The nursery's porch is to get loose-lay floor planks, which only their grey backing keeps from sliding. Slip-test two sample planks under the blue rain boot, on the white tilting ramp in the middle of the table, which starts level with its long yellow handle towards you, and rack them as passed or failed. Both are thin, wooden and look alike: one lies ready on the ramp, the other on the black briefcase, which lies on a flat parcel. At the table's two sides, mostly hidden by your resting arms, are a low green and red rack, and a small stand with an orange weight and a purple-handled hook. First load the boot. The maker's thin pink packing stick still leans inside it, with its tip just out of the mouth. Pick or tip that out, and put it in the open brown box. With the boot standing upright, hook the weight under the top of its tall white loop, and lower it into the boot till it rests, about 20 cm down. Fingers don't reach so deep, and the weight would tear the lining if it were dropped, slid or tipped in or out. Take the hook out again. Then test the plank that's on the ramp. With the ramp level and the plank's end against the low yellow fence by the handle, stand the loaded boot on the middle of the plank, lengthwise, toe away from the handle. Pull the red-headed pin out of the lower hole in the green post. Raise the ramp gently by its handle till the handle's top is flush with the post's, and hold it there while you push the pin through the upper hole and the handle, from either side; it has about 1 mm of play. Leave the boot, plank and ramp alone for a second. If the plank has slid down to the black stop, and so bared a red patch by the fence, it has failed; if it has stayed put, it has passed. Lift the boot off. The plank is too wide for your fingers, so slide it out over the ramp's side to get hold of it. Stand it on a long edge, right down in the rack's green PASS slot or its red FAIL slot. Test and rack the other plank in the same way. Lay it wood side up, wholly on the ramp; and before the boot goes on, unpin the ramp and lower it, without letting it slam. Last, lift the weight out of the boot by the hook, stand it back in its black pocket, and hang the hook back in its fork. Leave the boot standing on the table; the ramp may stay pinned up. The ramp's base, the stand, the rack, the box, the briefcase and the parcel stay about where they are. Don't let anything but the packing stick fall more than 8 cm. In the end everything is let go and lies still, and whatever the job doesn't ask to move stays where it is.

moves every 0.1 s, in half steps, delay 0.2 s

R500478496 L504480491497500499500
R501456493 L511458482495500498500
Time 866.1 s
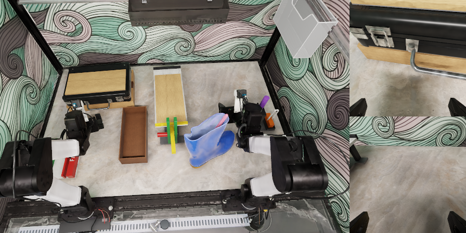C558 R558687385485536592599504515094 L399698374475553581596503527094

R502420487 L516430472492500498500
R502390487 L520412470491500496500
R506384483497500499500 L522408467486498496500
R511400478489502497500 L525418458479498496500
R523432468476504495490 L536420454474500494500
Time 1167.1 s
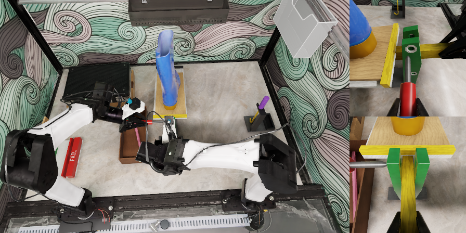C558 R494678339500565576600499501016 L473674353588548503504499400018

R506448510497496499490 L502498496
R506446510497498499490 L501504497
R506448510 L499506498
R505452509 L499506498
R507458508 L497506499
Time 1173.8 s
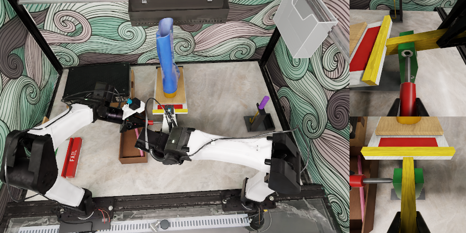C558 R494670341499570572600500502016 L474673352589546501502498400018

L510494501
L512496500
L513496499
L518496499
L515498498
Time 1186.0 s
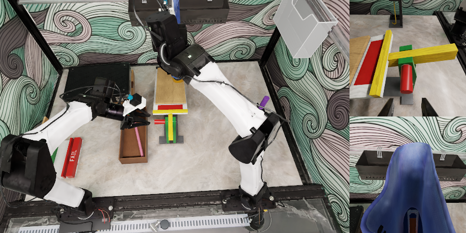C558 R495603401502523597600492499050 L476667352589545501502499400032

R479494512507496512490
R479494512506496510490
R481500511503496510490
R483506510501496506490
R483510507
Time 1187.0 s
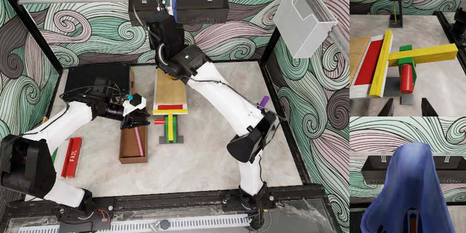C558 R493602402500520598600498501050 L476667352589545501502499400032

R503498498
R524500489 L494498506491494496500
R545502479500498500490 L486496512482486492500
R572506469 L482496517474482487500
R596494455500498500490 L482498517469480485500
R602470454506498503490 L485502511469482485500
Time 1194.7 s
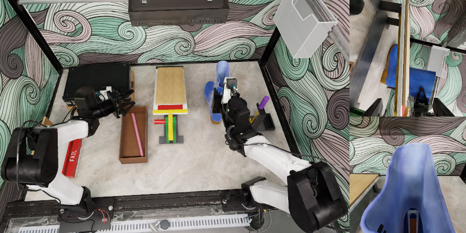C558 R544659382494517598600500506050 L457671382577522560508404526058

R501512497
R501512497
R500512500
R500512500
R500512500
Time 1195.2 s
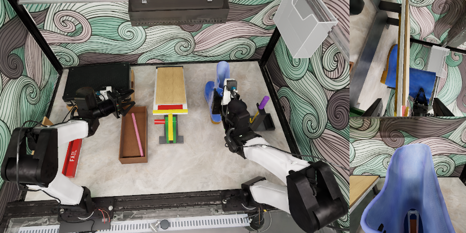C558 R544659382495514599600500505050 L457671382577522560508404526058

R500512500
R502510499
R501510497
R502510495
R501510493
R502510492496500498514
R501510490496500498509
R502510487496500498528
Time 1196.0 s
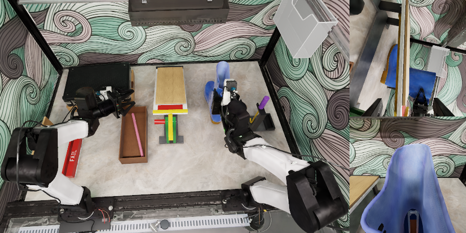C558 R544659381495514599600500505050 L457671382577522560508404526058

R501544486483498494518
R497578467469496490512
R498592448461496488500
R501598424458496487500
R504608417454498484500
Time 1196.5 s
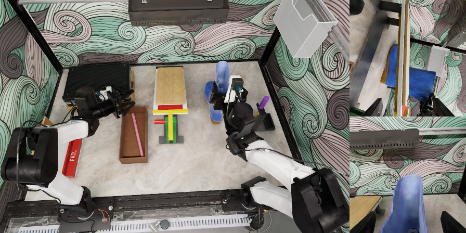C558 R544644377495495600600505505078 L457671382577522560508404526058

R501622417448500481500
R498638448444500479500
R500646479442502475500
R503650501444502474500
R497650506444500474500
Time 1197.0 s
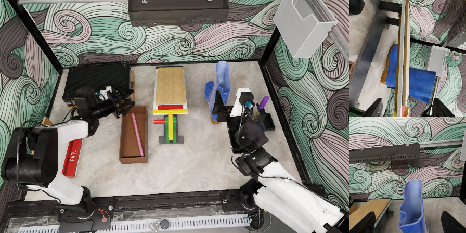C558 R545637362494489599599509507078 L457671382577522560508404526058

R492634474448498477500
R466620464438492475493
R438608459430488473493
R452588472437492474495
R452582484436494472491
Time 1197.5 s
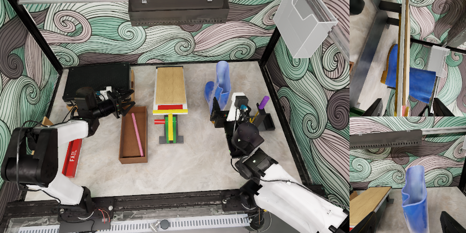C558 R539643359489502599599507511072 L457671382577522560508404526058

R450596489431496468491
R452592488434494468495
R453588502435494470493
R460592514433496471493
R462582514437496474500
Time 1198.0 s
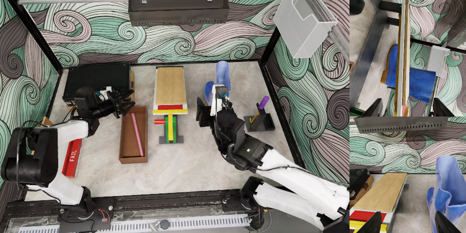C558 R524643360483524596599507515061 L457671382577522560508404526058

R469588527441496476500
R487594537443500477500
R494596550444502479500
R500590525451500479500
R501586522453500483500
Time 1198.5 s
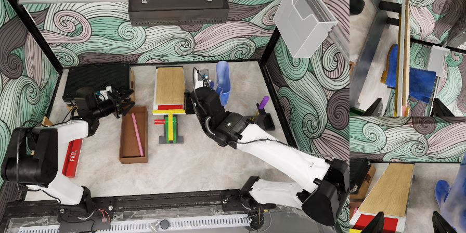C558 R514645373484541590599508514057 L457671382577522560508404526058

R504584528454502484500
R500582548453504485500
R509586527454504484500
R508590523452502484500
R506588527452502484500
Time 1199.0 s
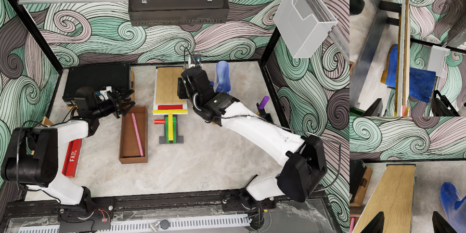C558 R511647385486547587599510511057 L457671382577522560508404526058

R501584546451504486500
R510590522453504485500
R512598516450504485500
R511598519448504486500
R504594532448504486500
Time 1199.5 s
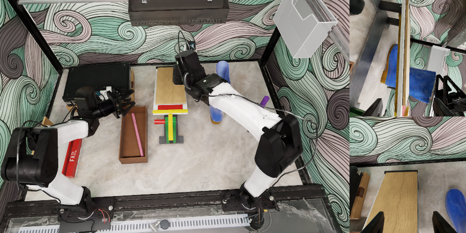C558 R507650399488553584599512507057 L457671382577522560508404526058

R510612526450504485500
R513624507449504483500
R514624492452502484500
R515612487455502486500
R520602482460500486500
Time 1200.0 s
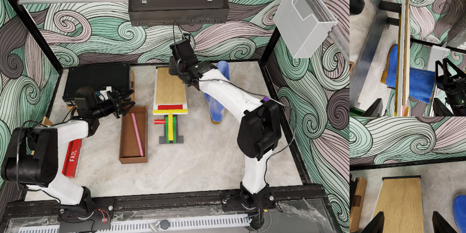C558 R503655412489558580599513504057 L457671382577522560508404526058

R522596478462500485500
R520594475463500487500
R517590477464500486500
R518590478465500487500
R518588478465500487500
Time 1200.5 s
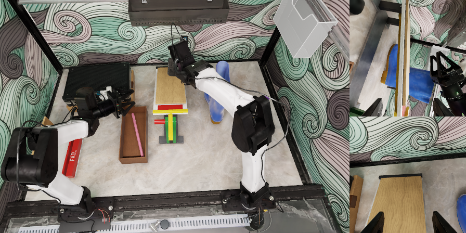C558 R502660415490561579599512503057 L457671382577522560508404526058

R519586478465500487500
R520582475465500487500
R521576472467500486500
R522574469467500486500
R522574469467500486500
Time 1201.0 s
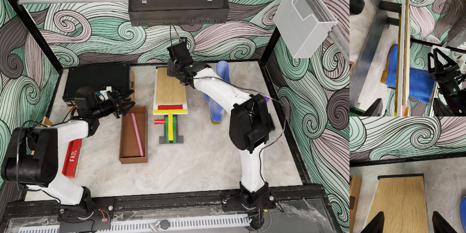C558 R502662417490561578599513503057 L457671382577522560508404526058

R522574467465500487500
R522576467465500487500
R524574466466500485500
R523566464469502485500
R521552463472502486500
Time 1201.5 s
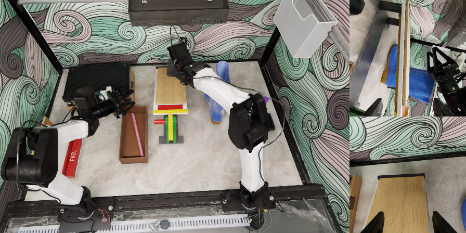C558 R502665417490563577599513503057 L457671382577522560508404526058

R518536467477500488500
R516528472482500489500
R514524476485500490500
R512520481489500493500
R508514486493500495500
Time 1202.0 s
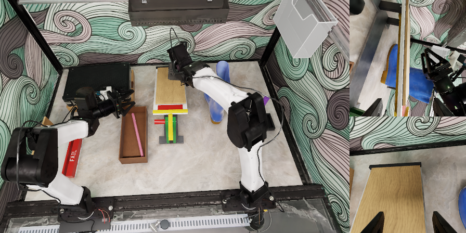C558 R503669414492570571600509502057 L457671382577522560508404526058

R505508493
R502504496
hold
hold
hold
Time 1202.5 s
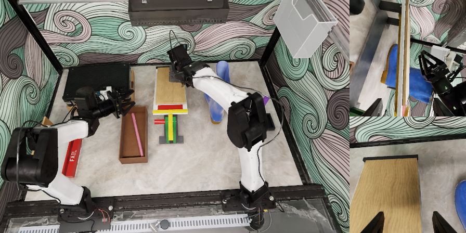C558 R504671413494572569600507501057 L457671382577522560508404526058

R499516494
R497528490
R496522493
R495506498506502503500
R490496503509502504500
R492494502509502504500
R492494502509500504500
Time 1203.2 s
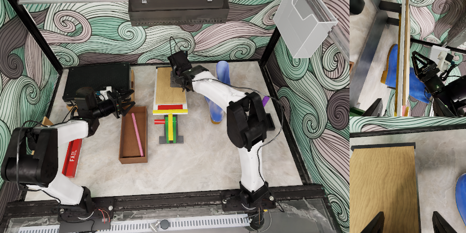C558 R506679411495575566600506500057 L457671382577522560508404526058

R491492500509500504500
R493492499508500502500
R493496495505500502500
R495502491
R496506489
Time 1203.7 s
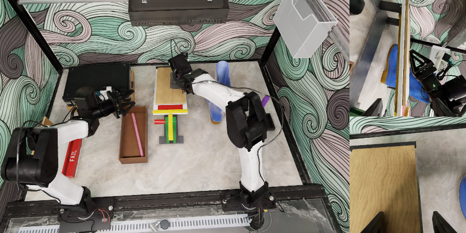C558 R505680411495573568600507500057 L457671382577522560508404526058

R496504489
R496504489
R496504489
R496504489
R496504489
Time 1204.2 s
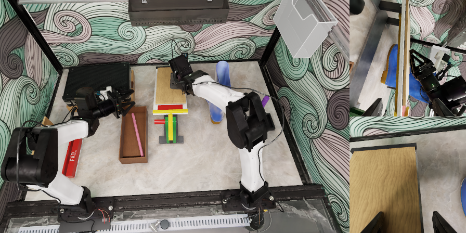C558 R505680412494572569600509500057 L457671382577522560508404526058

R498504488
R498504488
R498506488
R497504490
R498506492
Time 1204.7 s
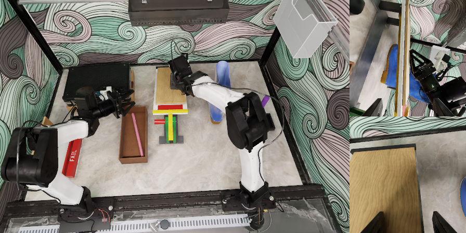C558 R505680411495571570600508499057 L457671382577522560508404526058

R499506494
R499506494
R499506494
R500504496
R500502496
R500502496
R499504498
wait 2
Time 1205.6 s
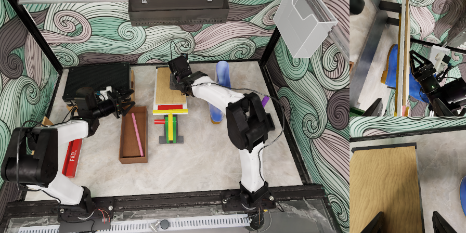C558 R505680411495571570600508499057 L457671382577522560508404526058

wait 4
R490502499
R481502499
R469502499
R460504502
R457506508
R458508515504504502500
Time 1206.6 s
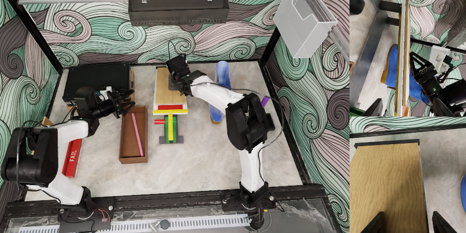C558 R502679408495573568600506501057 L457671382577522560508404526058

R458508515505506504500
R452508516506504506500
R450508517506504506500
R453508518507504508500
R457508517507504508500
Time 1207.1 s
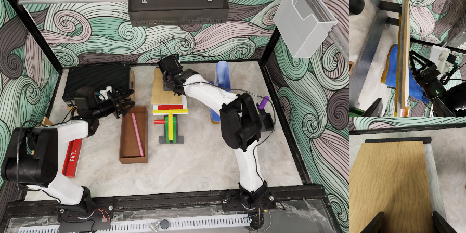C558 R496679408496574567600504501057 L457671382577522560508404526058

R469508518507504508500
R469510518507504508500
R467510519507504508500
R461510517507504508500
R458508519507502508500
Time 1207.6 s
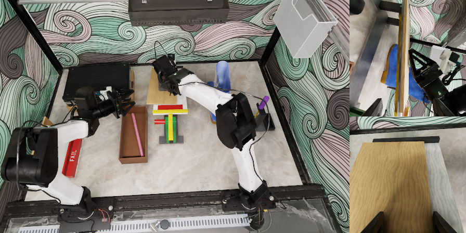C558 R493679408497574567600504501057 L457671382577522560508404526058

R464510518507502508500
R471510518507502508500
R478510517507504508500
R479510519507502508500
R479510519507502508500
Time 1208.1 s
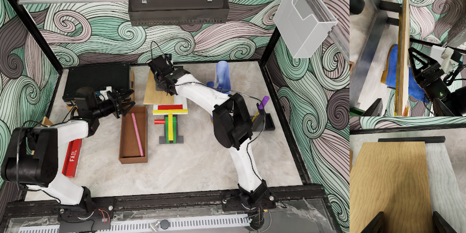C558 R491679408497574567600503501057 L457671382577522560508404526058

R479510519507502508500
R478508517507502508500
R479508519507502508500
R479508519508502509500
R478508517508500509500
